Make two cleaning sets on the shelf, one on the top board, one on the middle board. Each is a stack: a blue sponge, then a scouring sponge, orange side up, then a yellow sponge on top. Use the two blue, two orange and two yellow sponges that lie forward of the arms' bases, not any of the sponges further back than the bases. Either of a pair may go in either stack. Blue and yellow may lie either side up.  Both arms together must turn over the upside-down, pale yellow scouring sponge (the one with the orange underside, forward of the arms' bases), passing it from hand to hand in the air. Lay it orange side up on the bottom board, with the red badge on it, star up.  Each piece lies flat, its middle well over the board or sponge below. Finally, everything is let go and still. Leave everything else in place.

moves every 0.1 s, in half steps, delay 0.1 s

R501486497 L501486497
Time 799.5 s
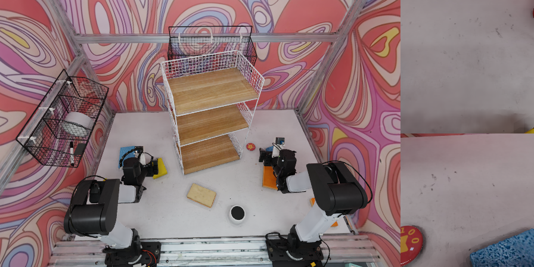C552 R588701382500538592600503499091 L439703369503548588600497498092

R500470493 L500472493
R500442486 L500444486
R501410478503500501500 L501420478500500500500
R501396464500498500500 L500410462496500500500
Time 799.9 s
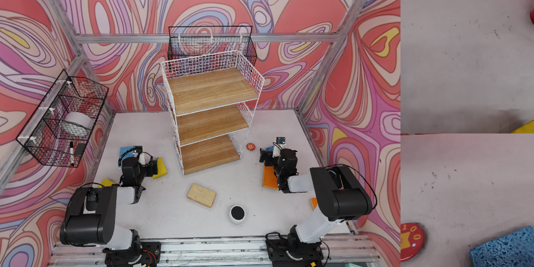C552 R588695380500539592600503499091 L439697366503547588600497498092

R501398452493498500500 L501410448489500502500
R502408442485498498500 L500420432482500502500
R504418434478496499500 L500432420475500501500
R504428427473496498500 L500438413466500502500
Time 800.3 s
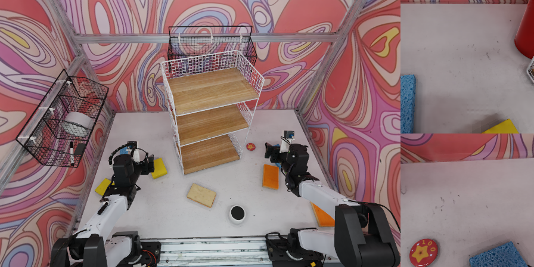C552 R589675373500537593600503499091 L439679359503546589600497498092

R503434421470494497500 L501438407462502503500
R503432418467494497500 L501434403459502502500
R504428415467494497500 L498432395457502503500
R503422411466494498500 L500430387453502503500
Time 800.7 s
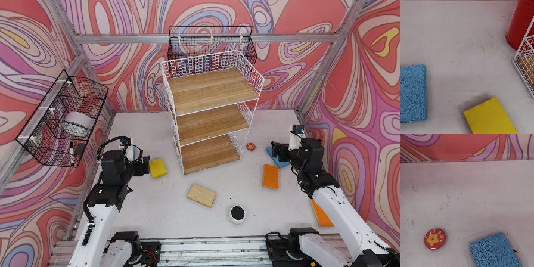C552 R589660363498546589600502501091 L440663347503556582600497498092

R503420406464494499500 L499428381450502503500
R504420401461494498500 L499436385451502505500
R504422396460494497500 L498450391453502503500
R503448406463494497500 L497478412457502503500
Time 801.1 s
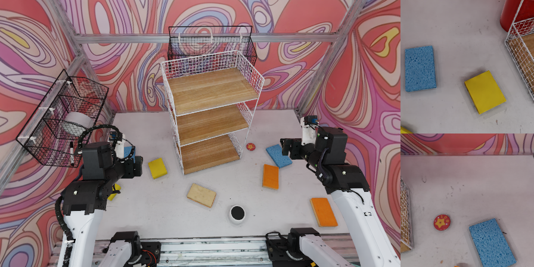C552 R590643354497554584600501503091 L440648335503567575600498498092

R501478422466494498500 L497494431466500502500
R500502439468496498500 L497506450473500502500
R498504452474496500500 L497500462482500502500
R499492461484496501500 L496490472489500502500
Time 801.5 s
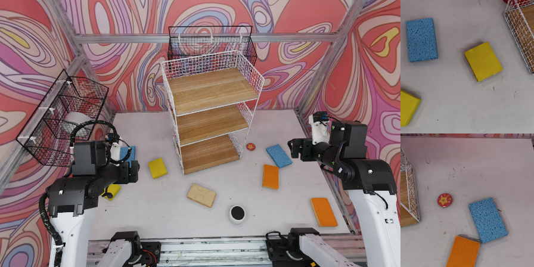C552 R590636344496566575600500505091 L440646326503577563600498498092

R501486467490498499500 L496488482495500503500
R501484471493498500500 L496492486
R499484475493498500500 L496494490
R498484478 L496492493
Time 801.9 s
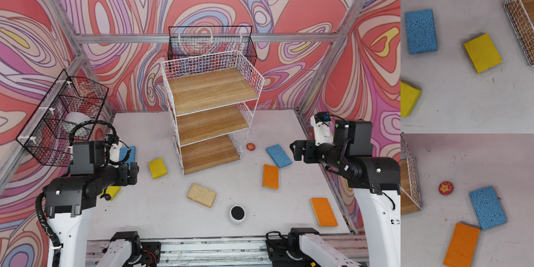C552 R590634341496569573600500505091 L440645324503579562600498498092

R500484477 L497492495
R500488481 L497492495
R499490487 L497490495
R498492489 L497490495
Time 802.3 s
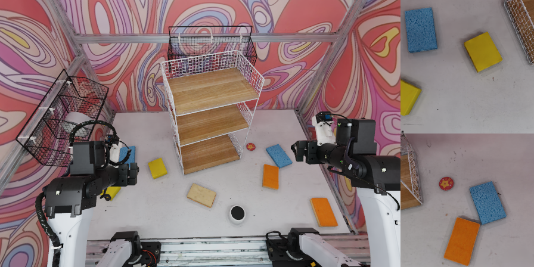C552 R590633339496570571600500505091 L440645324503579561600498498092

R499490491 L497490495
R500490493 L498490497
R499490494 L496490498
R499488494 L495490496
R499488494 L495490496
R499488494 L498490497
R499490494 L498490497
R499490494 L498490497
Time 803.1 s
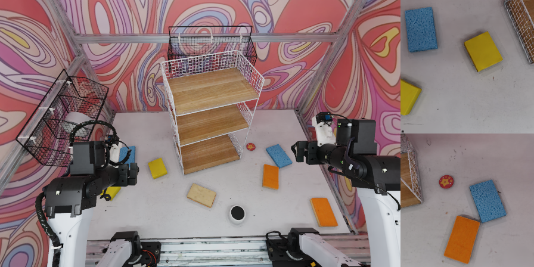C552 R590633338496571571600500505091 L440645324503579561600498498092

R500492496 L495490496
R500492496 L495490496
R500492496 L496490498
R500492496 L498490497
R500494496 L498490497
R500494496 L498490497
R500494496 L495490496
R500494496 L495490496
R500494496 L498492497
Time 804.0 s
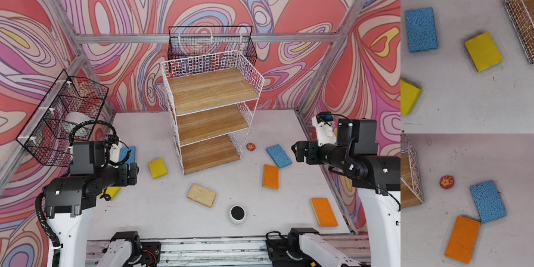C552 R590633338496571571600500506091 L440645324503579561600498498092

R500494496 L498494497
R500494496 L498494497
R500494496 L498494497
R501496497 L498494497
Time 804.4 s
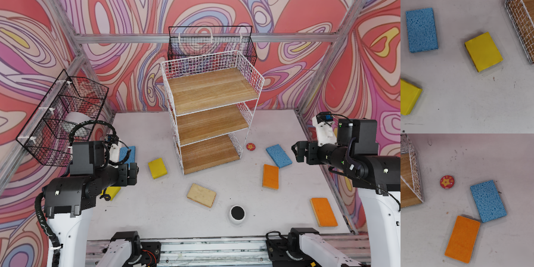C552 R590633338496571571600500506091 L440645324503579561600498498092

R501496497 L498494497
L498494497
L498494497
L498494497
L499494498
L499496498
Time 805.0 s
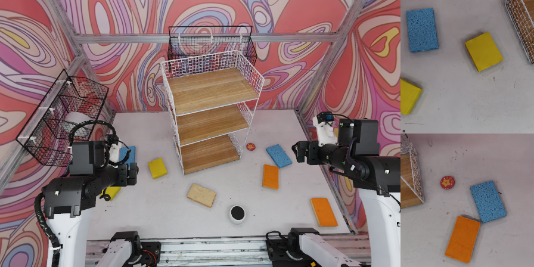C552 R590632338495570571600500506091 L440645324503579561600498498092

L499496498
R510510496 L509500504
R520522495 L520506509501504502500
R538544488 L543516520503506501500
R546562488 L557526531504504500500
R549562491500492500500 L567532536506500499500
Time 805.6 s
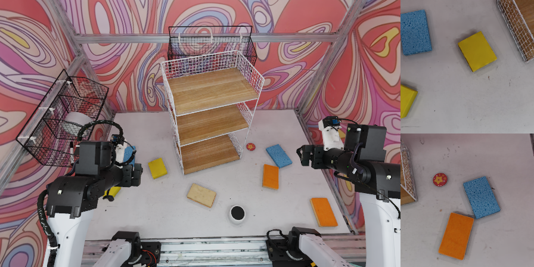C552 R596636335499571571600501501091 L445646324506579561600499492092

R543556494502486499500 L568530540509494499500
R538550497504482500500 L567526543512490497500
R518534503504480500500 L541516536512486497500
R520534502504480500500 L542516533512486497500
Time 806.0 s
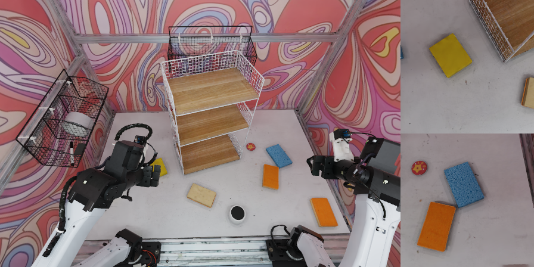C552 R606645331501572570600501498091 L458652328510580560599500484092

R527538498504482500500 L552516531512488497500
R548552489504488502500 L572520528512492497500
R529542494502486503500 L551518525510490496500
R524542492504482502500 L549518526511488498500
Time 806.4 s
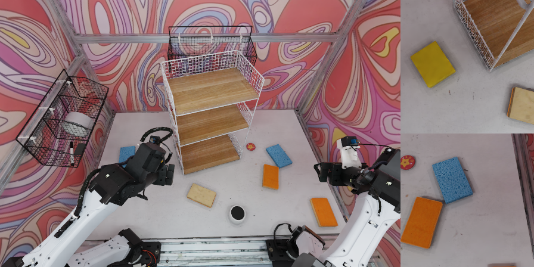C552 R614649328502571571600499498091 L469655331510578562599500484092

R524552490504482502500 L555516525512490497500
R538566478503488505500 L575522522512492497500
R523554488501488506500 L554520518509492499500
R511556488506488506500 L551518518511490498500
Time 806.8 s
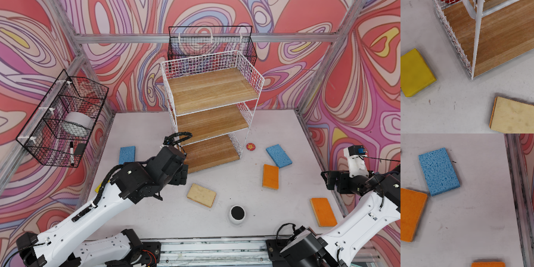C552 R622656325502570571600498499091 L479658333511576564599500483092

R504564483509488506500 L557516519512490497500
R508578471510494505500 L574522517512494497500
R501556483510492505500 L553518517509492499500
R498554485511490503500 L554512518512492497500
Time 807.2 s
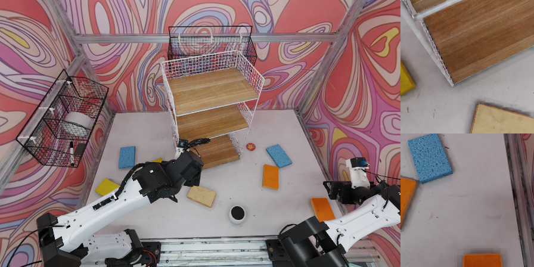C552 R626666321500570571600500499091 L490662334511575565599500483092

R501558483514490503500 L560506517514492496500
R505578471513494506500 L577508518516494495500
R498560482511492507500 L560502517513494494500
R499558487511490507500 L559500520515494493500
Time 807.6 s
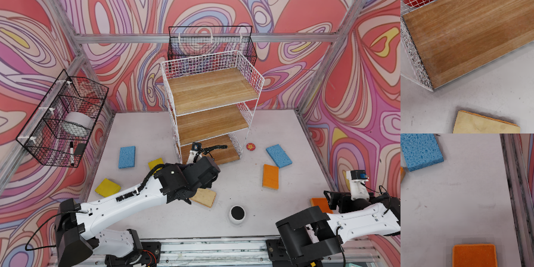C552 R629675316502568574600499498091 L500667335510574567599502483092

R502562487513490506500 L564498519515494493500
R503576479512494509500 L581504520516496495500
R496558486510494508500 L560504517514494496500
R491550496510492505500 L560504517514494496500
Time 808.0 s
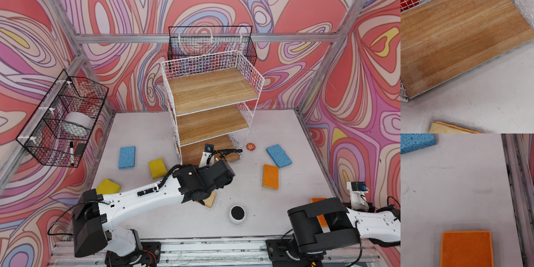C552 R633685312501566575600499499091 L511670337511571569598501483092

R488548500512492504500 L563502518516494495500
R487562498511494510500 L583504519517496494500
R484548501509496511500 L559506515514496496500
R483536506508498509500 L559506515514496496500
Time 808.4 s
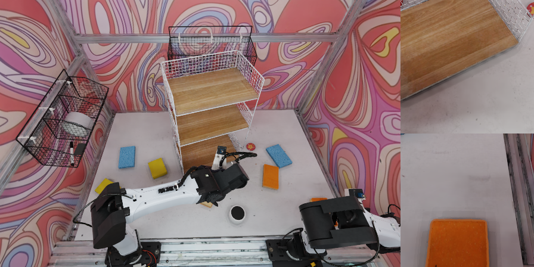C552 R635694309500565576600498502091 L524674338513568572598501482092

R481530507508498509500 L562504516514496496500
R476534508508498514500 L582506518516498495500
R474528507510500515500 L560508512512498497500
R474518507510500515500 L560510512515498498500
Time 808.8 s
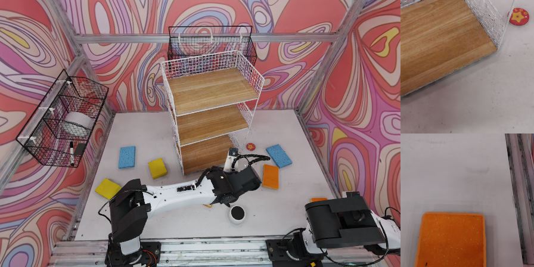C552 R636697309501565576600495503091 L533676340514566574598500481092

R473510510508500514500 L563508515515498498500
R471508511508500516500 L582508518518498496500
R469508510509500518500 L561508511515498498500
R466508509509500518500 L558510511513498499500
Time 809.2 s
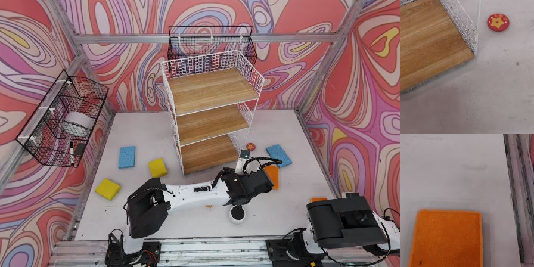C552 R636698309502565576600493503091 L544679341516562577598499480092

R466508509509500518500 L562508513516498499500
R466508509507500519500 L581508516518500498500
R466508509507500519500 L557510509514500500500
R468508508507500519500 L556516507515500502500
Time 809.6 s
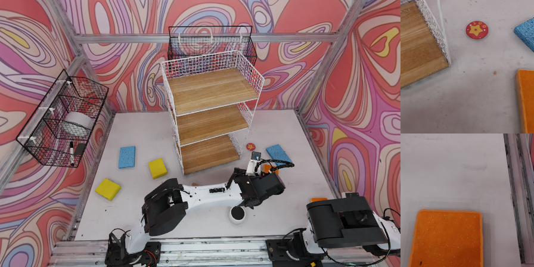C552 R636698309502565576600493503091 L555682343518558579598498479092

R468508508509500518500 L560512510515500502500
R466508509509500518500 L579512514518500498500
R466508509507500519500 L557512509514500500500
R466508509507500519500 L554522507514502503500
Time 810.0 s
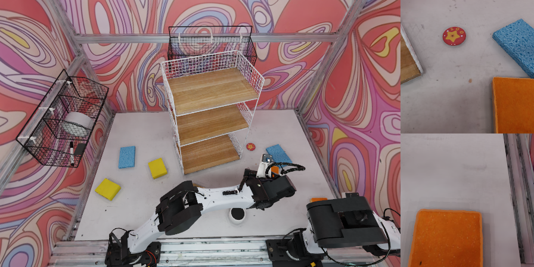C552 R636698309502565576600493503091 L566685344520554582597498477092

R469506510507500519500 L556524507517502504500
R466506509507500519500 L570524511517502501500
R466506509507500519500 L554524507515500502500
R468508508507500519500 L540530503514500503500
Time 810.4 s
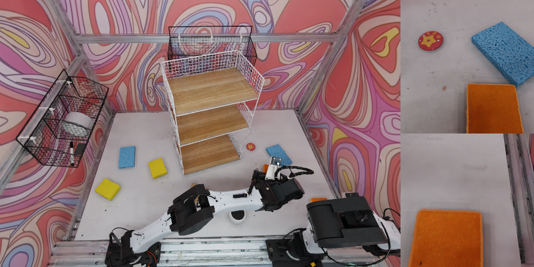C552 R636698309502565576600493503091 L576690345523550584597498475092

R468506508507500519500 L528526504511498503500
R466506509507500519500 L528524506512498500500
R467506511507500519500 L525522506510498501500
R466506509507500519500 L520522502508498502500
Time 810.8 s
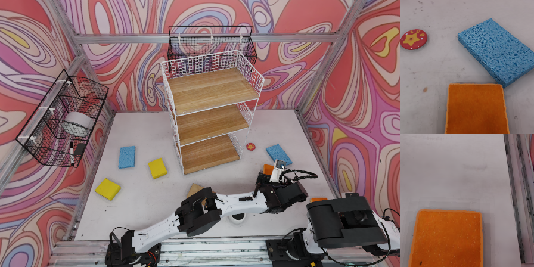C552 R636698309502565576600493503091 L582695346523548585597499474092

R468506508507500519500 L514518500508498502500
R468508508507500519500 L508516497508498502500
R466506509507500519500 L503516498508498502500
R469506510507500519500 L503520498507498503500
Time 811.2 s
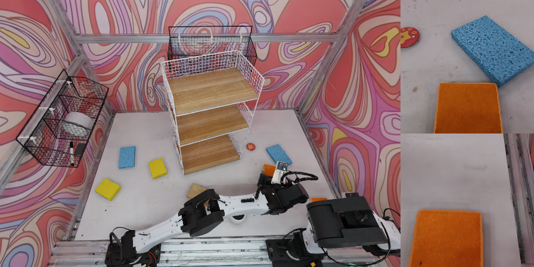C552 R636698309502565576600493503091 L584697346524546585596498474092

R467506511507500519500 L502530499505498504500
R468506508507500519500 L499532498504498507500
R468506508507500519500 L499526498506498506500
R468506508507500519500 L498518497506498506500
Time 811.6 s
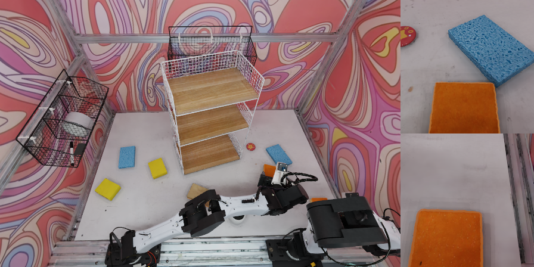C552 R636698309502565576600493503091 L585699346524546586596498473092

R467506511507500519500 L496512498505498504500
R467506511507500519500 L496514498505498504500
R468506508507500519500 L495514496503498505500
R468506508507500519500 L493516497504498507500
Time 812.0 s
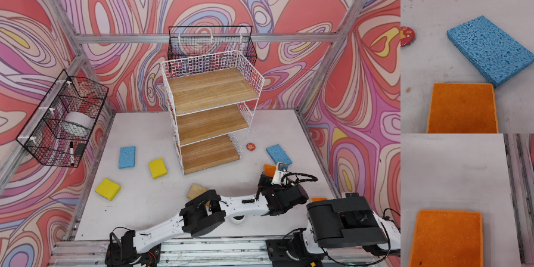C552 R636698309502565576600493503091 L585699346525545586596498473092

R468508508507500519500 L493516497504498507500
R466506509507500519500 L493516497504498507500
R466506509507500519500 L493516497504498507500
R466506509507500519500 L492516495504498507500
R466506509507500519500 L493516497504496507500
R466506509507500519500 L492518495504496507500
R470506509507500519500 L492518495504498507500
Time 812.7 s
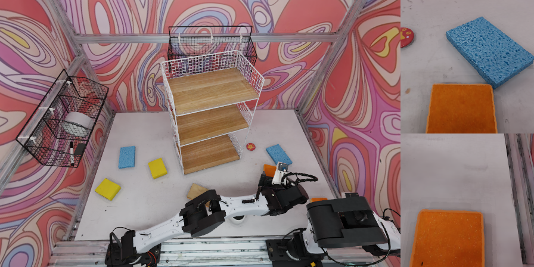C552 R635698309501564577600495503091 L585698346525545586596498473092

R478504507507500515500 L492518495504498507500
R486502504504500510500 L492518495503498508500
R490502504501500506500 L492518495503498508500
R492502503 L492518495503498508500
